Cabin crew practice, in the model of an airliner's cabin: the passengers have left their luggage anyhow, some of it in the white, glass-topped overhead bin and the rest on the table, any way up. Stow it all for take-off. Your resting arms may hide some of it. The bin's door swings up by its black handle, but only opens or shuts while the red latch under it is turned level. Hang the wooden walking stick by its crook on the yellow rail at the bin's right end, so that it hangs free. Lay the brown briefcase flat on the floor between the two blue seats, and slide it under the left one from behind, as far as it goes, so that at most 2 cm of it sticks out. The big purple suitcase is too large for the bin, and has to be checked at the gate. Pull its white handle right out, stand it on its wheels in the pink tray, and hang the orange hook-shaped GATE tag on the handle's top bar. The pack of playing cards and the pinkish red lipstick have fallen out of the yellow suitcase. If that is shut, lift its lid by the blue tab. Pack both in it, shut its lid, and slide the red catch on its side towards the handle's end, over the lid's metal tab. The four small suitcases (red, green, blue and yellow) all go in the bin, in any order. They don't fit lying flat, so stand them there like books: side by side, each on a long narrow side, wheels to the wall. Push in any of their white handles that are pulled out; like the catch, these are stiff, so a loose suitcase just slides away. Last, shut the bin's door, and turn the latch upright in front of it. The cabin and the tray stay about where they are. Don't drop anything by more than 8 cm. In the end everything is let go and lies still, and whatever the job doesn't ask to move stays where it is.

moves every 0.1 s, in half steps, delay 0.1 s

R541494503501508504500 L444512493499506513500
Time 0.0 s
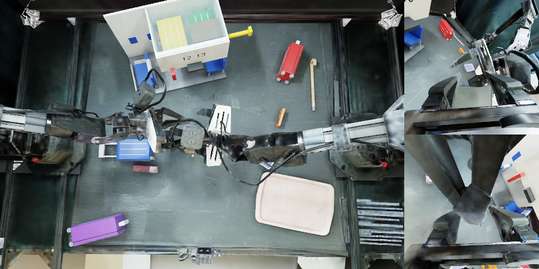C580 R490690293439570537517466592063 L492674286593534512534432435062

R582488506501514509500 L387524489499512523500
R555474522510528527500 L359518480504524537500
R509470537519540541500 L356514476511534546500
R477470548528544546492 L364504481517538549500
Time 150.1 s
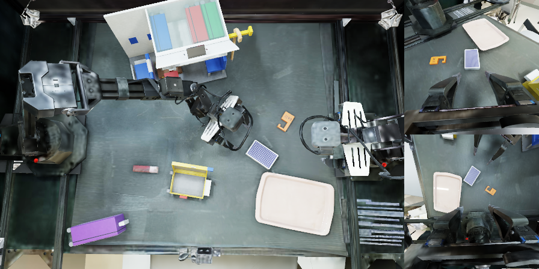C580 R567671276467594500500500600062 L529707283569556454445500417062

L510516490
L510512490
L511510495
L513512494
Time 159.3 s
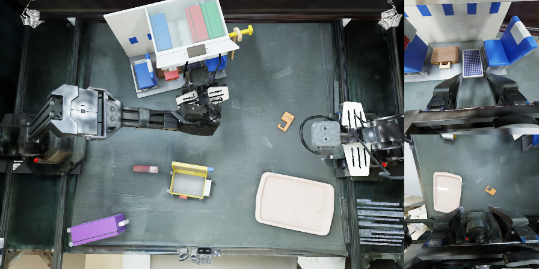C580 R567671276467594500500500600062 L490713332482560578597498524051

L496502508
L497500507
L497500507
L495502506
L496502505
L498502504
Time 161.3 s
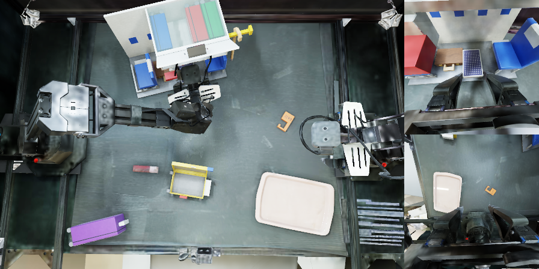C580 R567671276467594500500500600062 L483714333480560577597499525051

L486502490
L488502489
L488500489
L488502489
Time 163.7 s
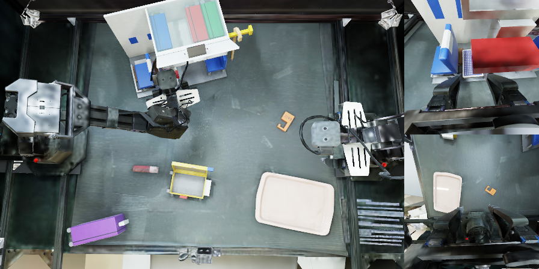C580 R567671276467594500500500600062 L469713329481560577597498526051

L497506492
L497508492
L497508492
L495506496
L496506498
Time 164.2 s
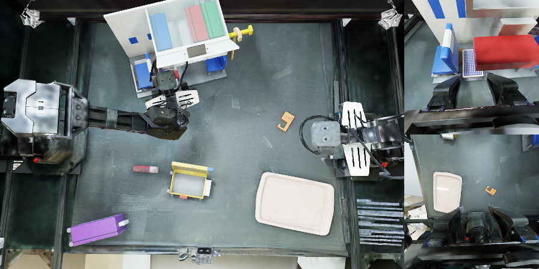C580 R567671276467594500500500600062 L469713329482560578597498525051

L496504498
L496506498
L496506498
L497504500
L497504500
L497504500
L500500500
L500500500
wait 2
L514492485507500503490
L529486472515500507490
L538474439512500504490
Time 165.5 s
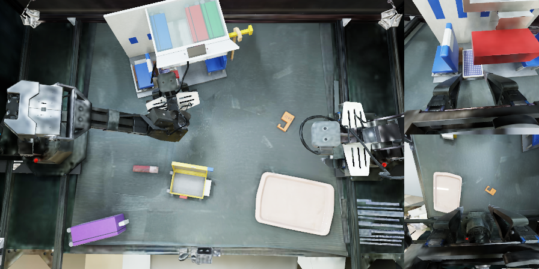C580 R567671276467594500500500600062 L469713328480558579597500525051

L546462416507502500490
L552456404
L557458404499506498490
L548438412489520505490
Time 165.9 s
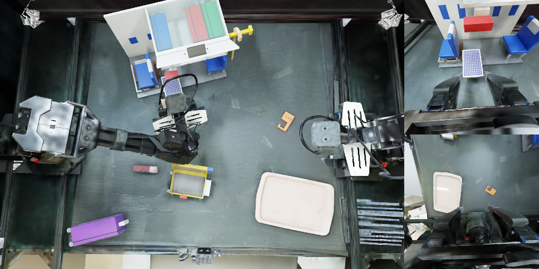C580 R567671276467594500500500600062 L474708313478554581597501526051

L538416422481534508490
L527384430477546509490
L522360433475554506490
L514352434476560504490
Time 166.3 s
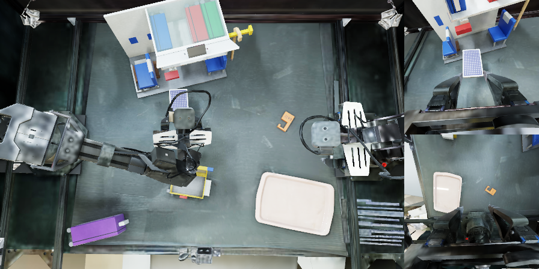C580 R567671276467594500500500600062 L479695299489561578599513504051

L509356433477562502490
L509368433482566498490
L509378433487566495490
L510402431491568491490
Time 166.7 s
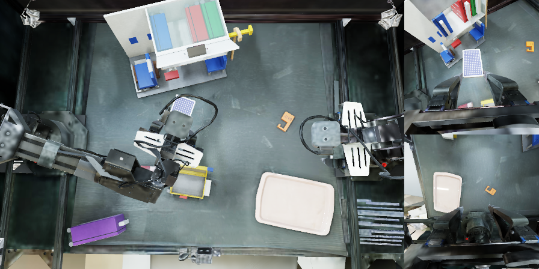C580 R567671276467594500500500600062 L479673288514571569592516465051

L514420429493572490490
L514448429498574490490
L514466429501574487490
L511494426504574488490
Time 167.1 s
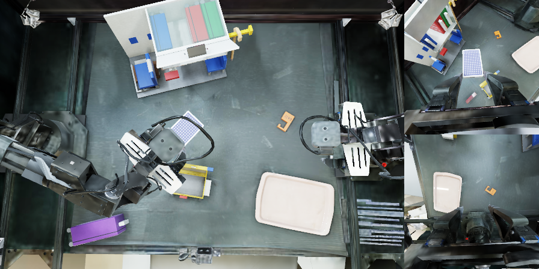C580 R567671276467594500500500600062 L480662275542573554570512430051

L512514423504574488490
L508544421502576489490
L504564419500576490490
L498584418498576494490
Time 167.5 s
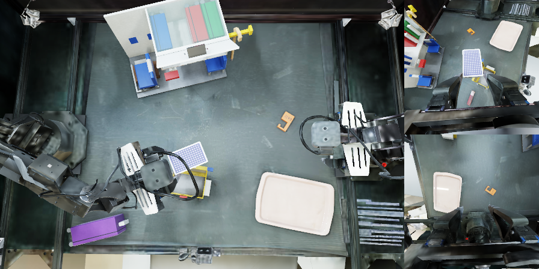C580 R567671276467594500500500600062 L481669262563571531534511407051

L494592419498574497490
L492596433497562500490
L492598447497552502490
L495590486503530505490
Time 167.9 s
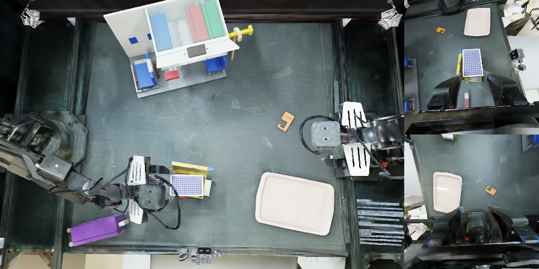C580 R567671276467594500500500600062 L479687250570571503495510401051

L498580518508512504490
L502546520508504501490
L506516508504504499490
L506502498
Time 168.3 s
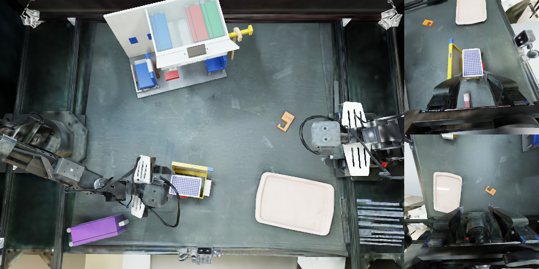C580 R567671276467594500500500600062 L478699251568573501487513402051

L506500498
L506500498
L506498498
L506496498
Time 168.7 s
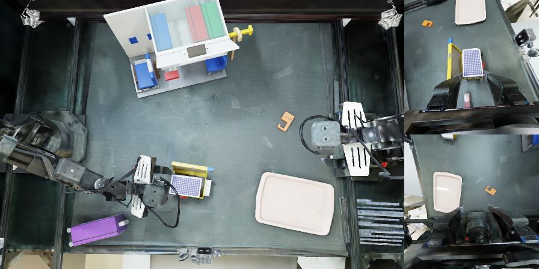C580 R567671276467594500500500600062 L478699251568573500486513402051

L506496498
L503498498
L503496498
L504496499
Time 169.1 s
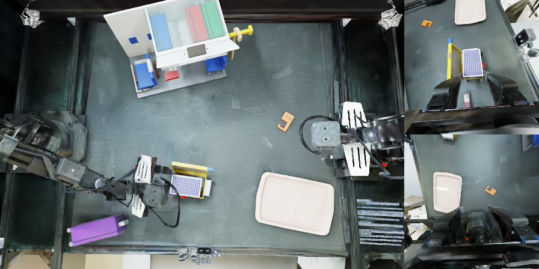C580 R567671276467594500500500600062 L478699251568573500486513402051

L503496498
L503496498
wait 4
L502510503507500507490
L505518507514500512490
L505524504510498510490
L502524499502496506490
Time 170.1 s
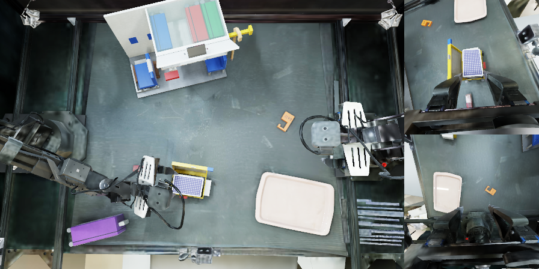C580 R567671276467594500500500600062 L479701252566575503485517403051

L501520494
L501516494
L499516496
L498516497
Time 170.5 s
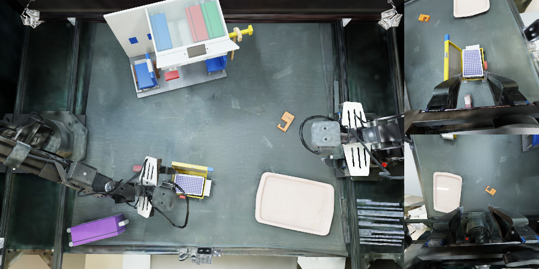C580 R567671276467594500500500600062 L480704252564577505487518402051

L497520500
L494518499501502502490
L494514502
L492510503
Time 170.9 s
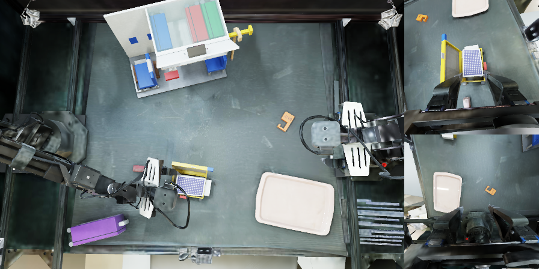C580 R567671276467594500500500600062 L480706251565576504486517403051

L492508503
L491508504
L491508504
L491508504
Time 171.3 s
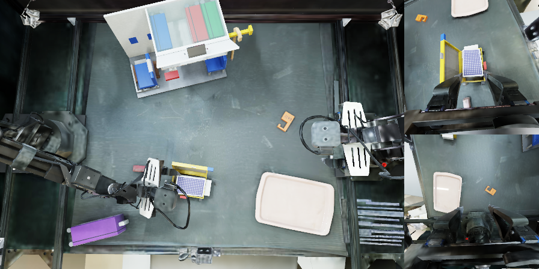C580 R567671276467594500500500600062 L480707251565576504485518403051

L492506503
L494504502
hold
hold
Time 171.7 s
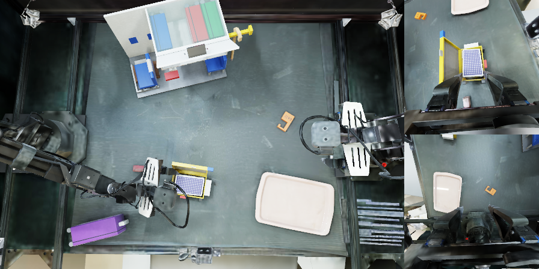C580 R567671276467594500500500600062 L480707251564577504486518403051

hold
hold
L500498500502502499514
L500500500500500500511
L502498499500500500507
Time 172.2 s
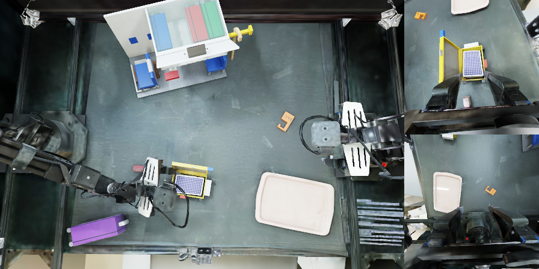C580 R567671276467594500500500600062 L479707251564577505485518403057

hold
hold
hold
L488476496503502500500
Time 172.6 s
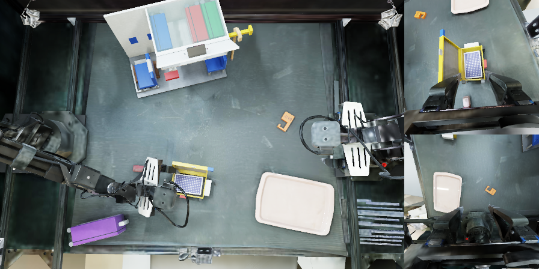C580 R567671276467594500500500600062 L479708251564577505486518403061

L471454494506502501500
L452444497
L436450506501498502500
L430472525502492516500
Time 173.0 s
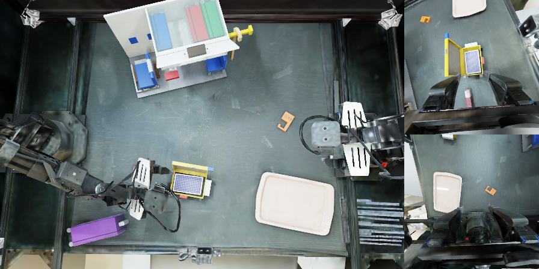C580 R567671276467594500500500600062 L474700251564577506484521403061

L429490538500490532500
L433510544494482551492
L439520545488476562492
L450516533483472563490
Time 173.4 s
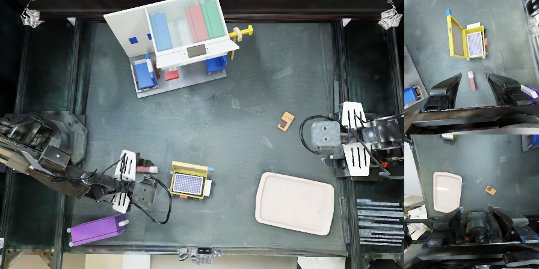C580 R567671276467594500500500600062 L461699258545589510484519403056

L457512523481474563494
L468510510481478553491
L479508508484482543494
L496506501490488527500
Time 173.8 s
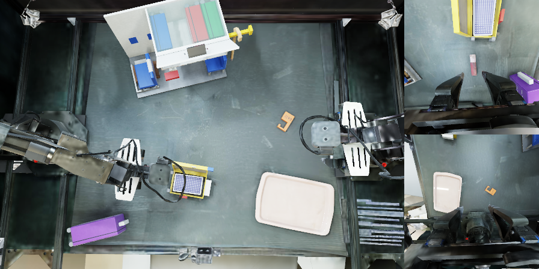C580 R567671276467594500500500600062 L453702263510599505493506400044

L508506497492492516500
L514502495495496506500
L510500498
L510500500
